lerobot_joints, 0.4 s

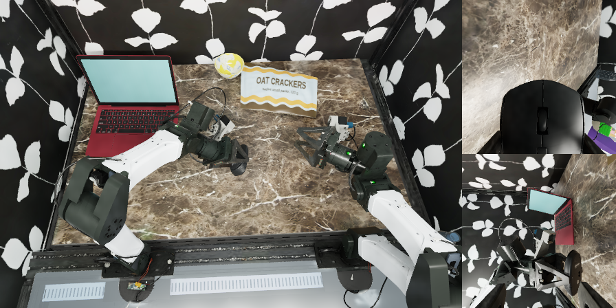R joints 2 56 20 27 -52 80, 276 -159 206, 57 81 -10, -3 -10 -99, 65. L joints -31 96 62 -29 42 -31, 260 10 114, -6 -76 -65, -17 -64 75, 61. Camera -97 47 858, 46 -2 -89, -4 -100 0
{"right_j1.pos": 2.5, "right_j2.pos": 56.1, "right_j3.pos": 20.0, "right_j4.pos": 26.7, "right_j5.pos": -52.2, "right_j6.pos": 80.5, "right_grip.pos": 68, "left_j1.pos": -31.4, "left_j2.pos": 95.6, "left_j3.pos": 62.3, "left_j4.pos": -28.7, "left_j5.pos": 41.9, "left_j6.pos": -31.2, "left_grip.pos": 64}

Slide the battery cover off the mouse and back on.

{"right_j1.pos": 11.4, "right_j2.pos": 62.6, "right_j3.pos": 24.9, "right_j4.pos": 26.8, "right_j5.pos": -59.8, "right_j6.pos": 86.6, "right_grip.pos": 67, "left_j1.pos": -28.2, "left_j2.pos": 88.6, "left_j3.pos": 47.9, "left_j4.pos": 7.8, "left_j5.pos": 57.4, "left_j6.pos": -56.6, "left_grip.pos": 53}
